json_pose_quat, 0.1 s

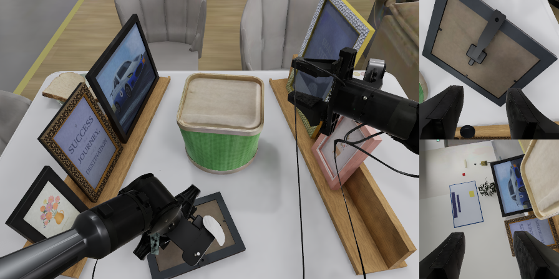R 455 -150 353, 69 71 -13, -20 1 -98, 48. L 288 82 126, 30 -4 -95, -72 65 -26, 40. Camera 3 6 706, 67 1 -75, 0 -100 -1
{"right": {"position": [0.455, -0.150, 0.353], "rotation": [0.628, -0.674, 0.333, -0.199], "gripper": 0.048}, "left": {"position": [0.288, 0.082, 0.126], "rotation": [0.132, -0.413, 0.897, -0.081], "gripper": 0.040}}

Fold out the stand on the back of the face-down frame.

{"right": {"position": [0.455, -0.151, 0.354], "rotation": [0.628, -0.674, 0.334, -0.199]}, "left": {"position": [0.286, 0.068, 0.121], "rotation": [0.176, -0.315, 0.932, -0.027]}}
